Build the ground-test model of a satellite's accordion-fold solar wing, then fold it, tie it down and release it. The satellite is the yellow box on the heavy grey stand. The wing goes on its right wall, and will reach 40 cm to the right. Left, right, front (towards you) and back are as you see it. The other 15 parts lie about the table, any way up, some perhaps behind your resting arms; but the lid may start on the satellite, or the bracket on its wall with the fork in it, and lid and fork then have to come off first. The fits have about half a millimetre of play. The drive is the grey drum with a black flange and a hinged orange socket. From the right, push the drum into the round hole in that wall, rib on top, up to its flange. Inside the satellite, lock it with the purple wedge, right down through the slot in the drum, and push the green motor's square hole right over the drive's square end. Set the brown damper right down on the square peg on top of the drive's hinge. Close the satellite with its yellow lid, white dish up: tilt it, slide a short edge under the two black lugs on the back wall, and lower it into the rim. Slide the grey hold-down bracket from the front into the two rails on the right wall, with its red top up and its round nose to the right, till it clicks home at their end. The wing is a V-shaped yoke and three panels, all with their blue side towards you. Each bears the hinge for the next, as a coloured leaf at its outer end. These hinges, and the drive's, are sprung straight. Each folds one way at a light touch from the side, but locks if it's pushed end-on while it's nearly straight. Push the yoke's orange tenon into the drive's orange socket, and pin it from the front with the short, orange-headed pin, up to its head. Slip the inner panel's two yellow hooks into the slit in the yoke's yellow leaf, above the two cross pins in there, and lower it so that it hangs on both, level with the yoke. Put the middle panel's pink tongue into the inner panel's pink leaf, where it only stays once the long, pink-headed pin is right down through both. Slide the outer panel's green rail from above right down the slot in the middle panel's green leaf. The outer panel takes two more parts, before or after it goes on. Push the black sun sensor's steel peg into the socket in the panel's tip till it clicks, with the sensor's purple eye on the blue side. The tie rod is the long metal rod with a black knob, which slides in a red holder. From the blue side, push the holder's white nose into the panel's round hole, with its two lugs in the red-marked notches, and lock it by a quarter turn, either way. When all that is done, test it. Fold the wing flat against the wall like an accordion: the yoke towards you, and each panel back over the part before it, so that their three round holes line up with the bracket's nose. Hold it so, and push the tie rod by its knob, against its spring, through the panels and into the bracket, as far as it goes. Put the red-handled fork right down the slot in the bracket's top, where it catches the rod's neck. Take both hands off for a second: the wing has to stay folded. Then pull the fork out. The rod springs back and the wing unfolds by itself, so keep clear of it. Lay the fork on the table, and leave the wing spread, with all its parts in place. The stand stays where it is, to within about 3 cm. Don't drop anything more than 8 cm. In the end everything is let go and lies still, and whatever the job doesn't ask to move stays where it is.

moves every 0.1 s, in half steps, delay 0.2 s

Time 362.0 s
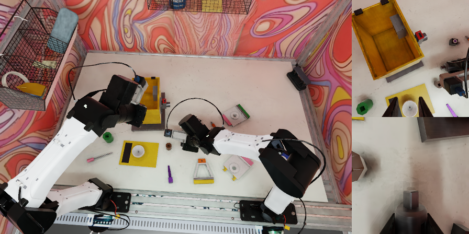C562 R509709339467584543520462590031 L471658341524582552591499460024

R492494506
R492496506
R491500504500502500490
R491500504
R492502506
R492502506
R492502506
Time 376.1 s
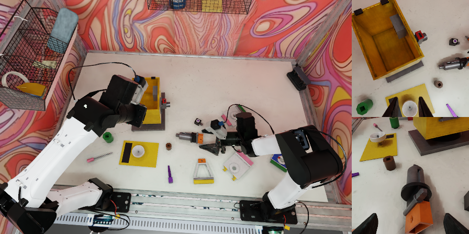C562 R526703334409538516522511597074 L471658341524582552591499460024

R501508512503504498500
R502508513503504498500
R501508512503506498500
R501508512503504498500
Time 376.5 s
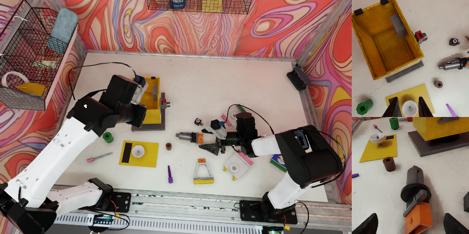C562 R526703334409538516522511597074 L471658341524582552591499460024

R501508512503504498500
R502508513502504496500
R504508512502504496500
R501508512502504496500
R502508513502504496500
R502508513503504498500
R502508513503504498500
R502508513503504498500
R502506513503504498500
R502506513505504496500
R502504513505504496500
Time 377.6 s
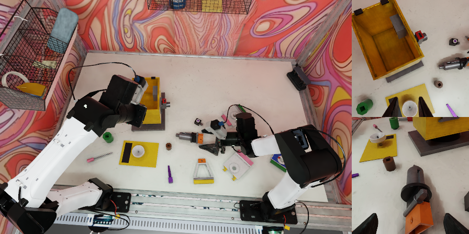C562 R526703334409538516522511597074 L471658341524582552591499460024

R502504513505504496500
R502504513503504498500
R502502513503504498500
R502502513503504498500
R501504512505504496500
R502504513505504496500
R502502513505504496500
R501502512503504498500
R501502512503504498500
R501502512503504498500
R501502512505504496500
R501502512505504496500
R501502512503504498500
R501502512503504498500
R501502512503504498500
R501502512503504498500
R501502512503504498500
R501502512503504498500
R501502512
R502502509
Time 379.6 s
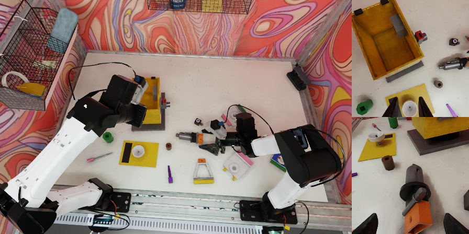C562 R526704334409538517523511597074 L471658341524582552591499460024

R500500507
R499498506
R499498506
R499498506
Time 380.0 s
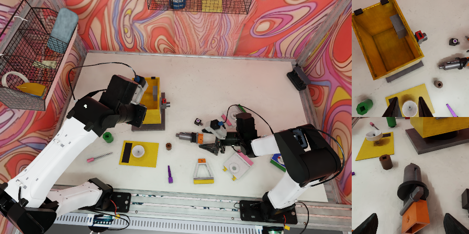C562 R526704335410539518524510597074 L471658341524582552591499460025

R499498506
R499498506
R499498506
R498498504
R498498504
R500496503
R500498503
hold
R486502505
R476508508
R467512509
